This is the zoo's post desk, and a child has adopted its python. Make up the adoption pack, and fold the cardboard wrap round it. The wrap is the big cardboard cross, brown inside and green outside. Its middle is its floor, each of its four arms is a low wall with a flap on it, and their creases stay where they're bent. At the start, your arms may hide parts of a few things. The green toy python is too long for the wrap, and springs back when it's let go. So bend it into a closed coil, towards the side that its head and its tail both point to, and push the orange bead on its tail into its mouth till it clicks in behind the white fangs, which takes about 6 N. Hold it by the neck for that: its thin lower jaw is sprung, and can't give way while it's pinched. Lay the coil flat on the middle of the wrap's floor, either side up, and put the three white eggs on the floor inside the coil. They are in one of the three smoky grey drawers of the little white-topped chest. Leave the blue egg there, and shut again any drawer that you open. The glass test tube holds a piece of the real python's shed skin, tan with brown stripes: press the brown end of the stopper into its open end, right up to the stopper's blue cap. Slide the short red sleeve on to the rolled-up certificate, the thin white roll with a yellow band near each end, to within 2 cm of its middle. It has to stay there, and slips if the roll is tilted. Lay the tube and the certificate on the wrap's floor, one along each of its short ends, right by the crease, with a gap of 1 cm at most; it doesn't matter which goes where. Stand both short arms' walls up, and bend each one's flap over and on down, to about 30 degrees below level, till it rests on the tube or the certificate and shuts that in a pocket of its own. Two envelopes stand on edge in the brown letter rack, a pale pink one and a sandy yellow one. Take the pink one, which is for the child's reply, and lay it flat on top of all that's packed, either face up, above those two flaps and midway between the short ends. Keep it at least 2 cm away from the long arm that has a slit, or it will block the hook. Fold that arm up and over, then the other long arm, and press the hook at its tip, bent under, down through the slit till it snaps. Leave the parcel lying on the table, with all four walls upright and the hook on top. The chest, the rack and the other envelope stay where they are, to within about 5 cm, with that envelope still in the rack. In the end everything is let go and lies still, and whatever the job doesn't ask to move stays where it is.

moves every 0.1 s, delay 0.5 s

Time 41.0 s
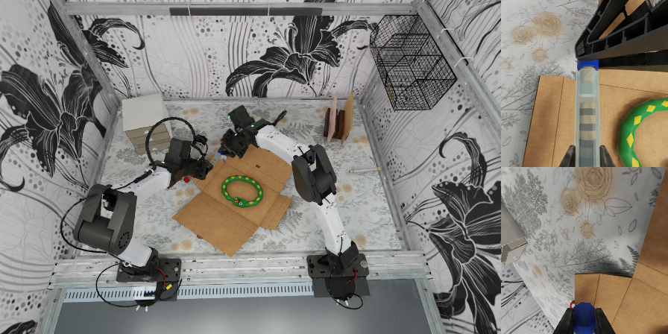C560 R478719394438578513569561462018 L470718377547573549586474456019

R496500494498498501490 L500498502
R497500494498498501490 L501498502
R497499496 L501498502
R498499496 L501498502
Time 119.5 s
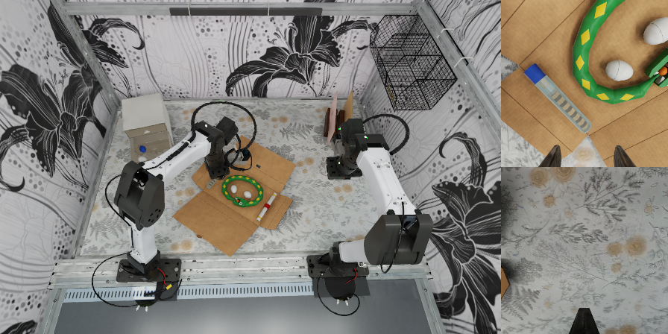C560 R579701359499599517600500505000 L477710366504600506533505406041

L428498515492508499500
L429507516492508499500
L429511517492508498500
L431515515492507499500
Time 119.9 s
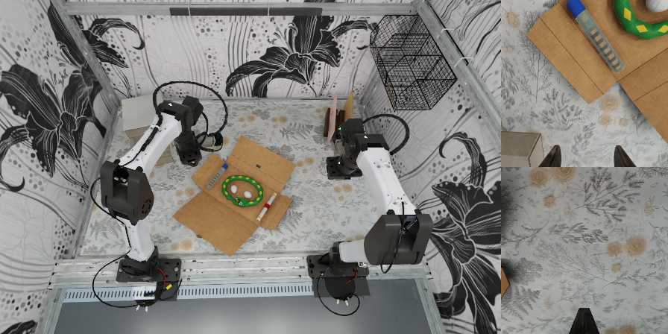C560 R579701359499599517600500505000 L454700372502600502534501406041

L433518515493507499500
L449516510494506499500
L463512505495505499500
L483504500496505499500
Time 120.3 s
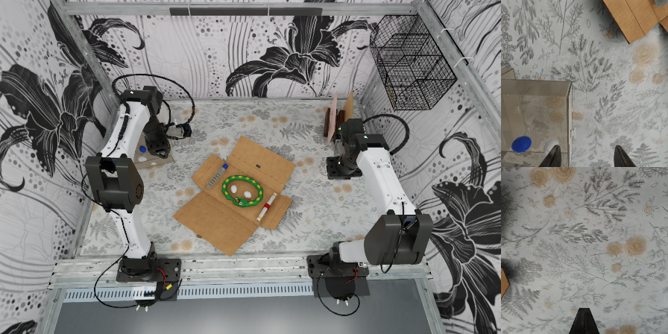C560 R579701359499599517600500505000 L431699378502600498534498406041

L494499497497505498500
L500498495497504498500
L500499494497502498500
L500499495497502498500
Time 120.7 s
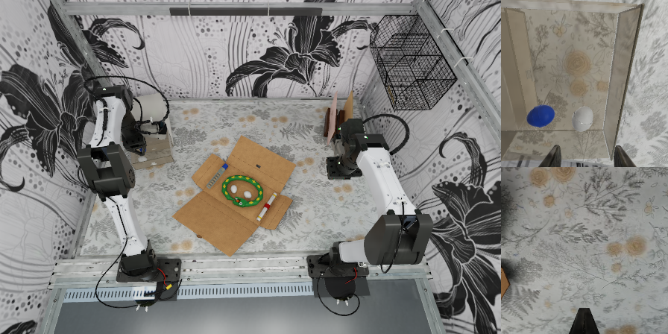C560 R579701359499599517600500505000 L408706384502600493534493406041

L500499495497501498500
L500500496
L500501497
L500501498
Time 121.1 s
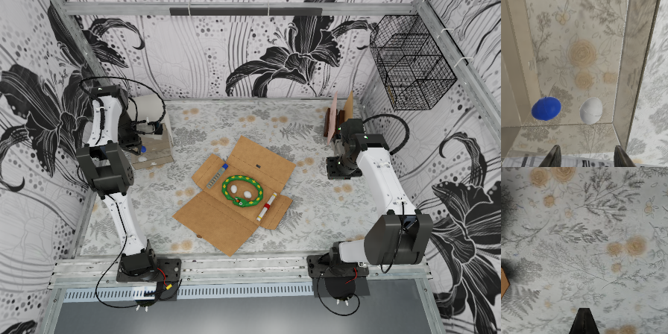C560 R579701359499599517600500505000 L403707385502600492531492405041

hold
hold
hold
hold
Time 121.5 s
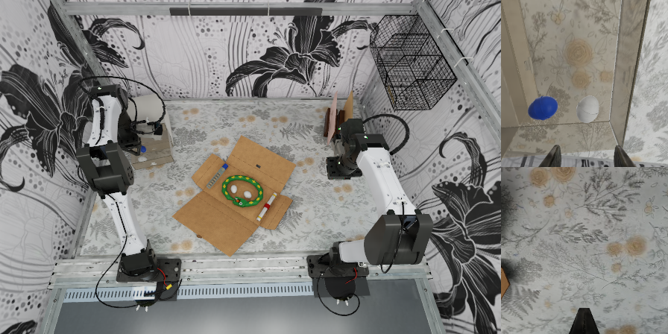C560 R579701359499599517600500505000 L403707384502599490529490405041

hold
hold
hold
L501503502502500501500
L502506503503501501500
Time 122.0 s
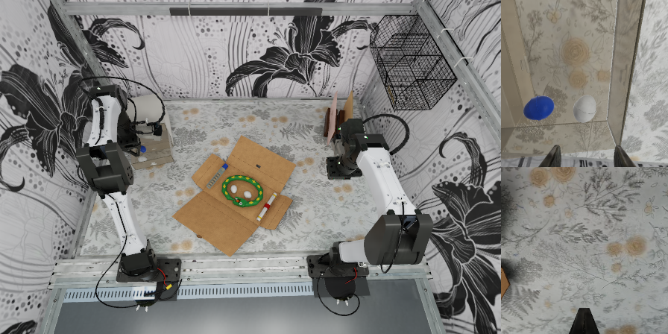C560 R579701359499599517600500505000 L403707384503599489529489405041

L503513503503501501500
L504516504504501501500
L504516505505501501500
L503513506506501501500
L502510507506500502500
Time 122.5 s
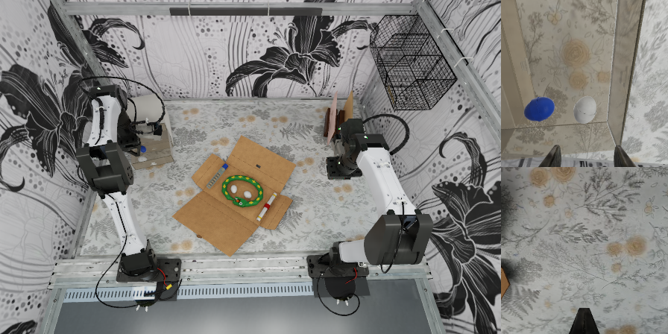C560 R579701359499599517600500505000 L403707384504599489529489405041

L503508507507500502500
L503504506506501502500
L502501504505501501500
L502495505505500501500
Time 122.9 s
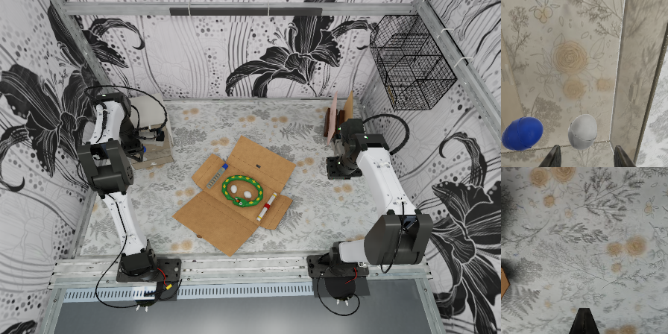C560 R579701359499599517600500505000 L404716383504599486529485406041

L503495503504500501500
L504495503504500501500
L503495503504501501500
L503495503504501501500
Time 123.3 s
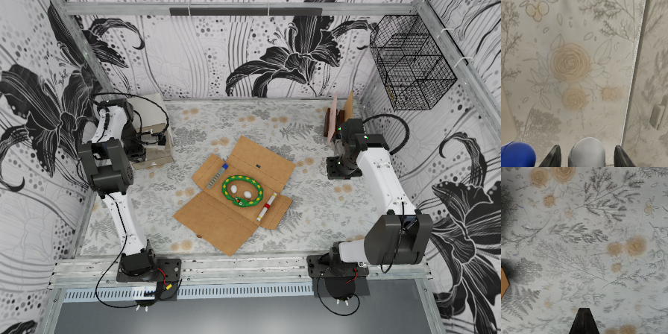C560 R579701359499599517600500505000 L403721383504599487529486405041

L503495503504500501500
L503495502504500501495
L502495502503500501495
L501495501502500501492
L500496501501500500492
L499498499500500500492
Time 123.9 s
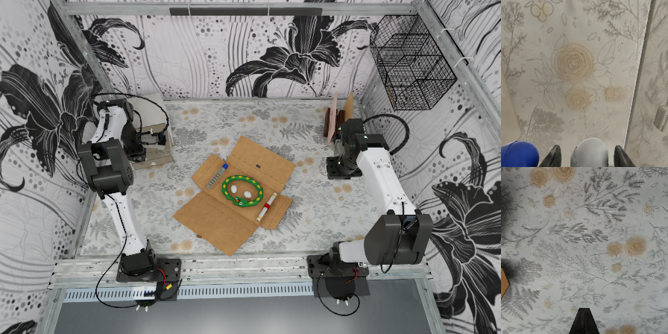C560 R579701359499599517600500505000 L403721384504599488529488405041

L500499499499500500492
L500499499499500500492
L500499499499500500492
L500499499499500500495
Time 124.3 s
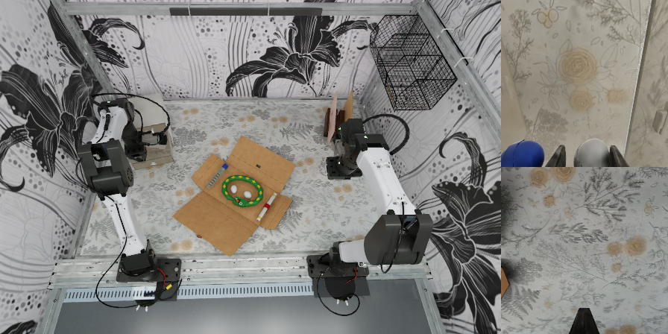C560 R579701359499599517600500505000 L404720384503600492529491405032

L500499499499500500495
L500492497499500500506
L500486496498499500500
L500472495
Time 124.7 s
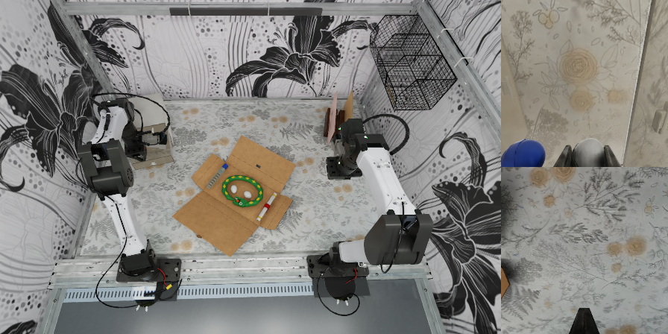C560 R579701359499599517600500505000 L404720384503600492528491405024

L500461495
L500465496
L500474494498500500500
L500491492496500499500
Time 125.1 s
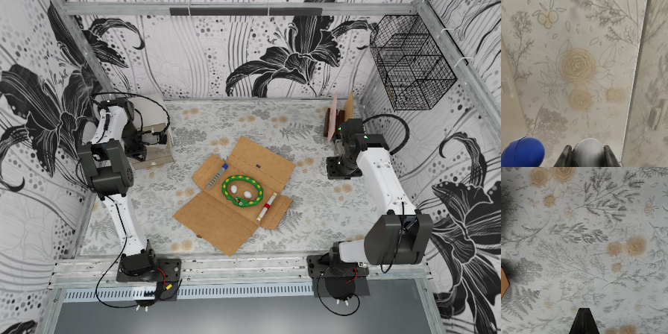C560 R579701359499599517600500505000 L404719384503600491528491405024

L499502491495500499500
L499504495496500499500
L498505497
L498505499
